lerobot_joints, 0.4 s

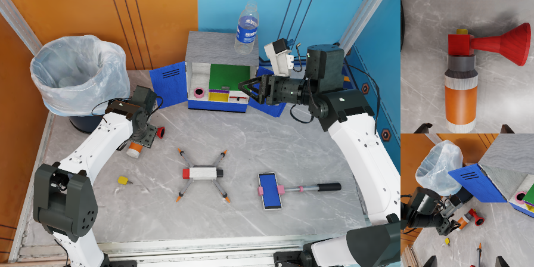R joints 9 91 93 -37 -45 16, 406 -123 340, 48 78 -40, 50 -62 -60, 48. L joints -20 111 90 -57 -14 2, 404 201 93, 27 15 -95, -32 -92 -24, 60. Camera 2 18 860, 47 -3 -88, -5 -100 0
{"right_j1.pos": 8.6, "right_j2.pos": 91.2, "right_j3.pos": 93.5, "right_j4.pos": -36.5, "right_j5.pos": -44.5, "right_j6.pos": 15.9, "right_grip.pos": 52, "left_j1.pos": -19.8, "left_j2.pos": 111.2, "left_j3.pos": 90.1, "left_j4.pos": -56.7, "left_j5.pos": -13.8, "left_j6.pos": 2.5, "left_grip.pos": 64}

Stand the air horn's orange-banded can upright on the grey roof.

{"right_j1.pos": 10.6, "right_j2.pos": 91.7, "right_j3.pos": 95.0, "right_j4.pos": -46.6, "right_j5.pos": -52.7, "right_j6.pos": 20.4, "right_grip.pos": 51, "left_j1.pos": -20.0, "left_j2.pos": 112.3, "left_j3.pos": 90.2, "left_j4.pos": -59.1, "left_j5.pos": -15.8, "left_j6.pos": 2.0, "left_grip.pos": 64}
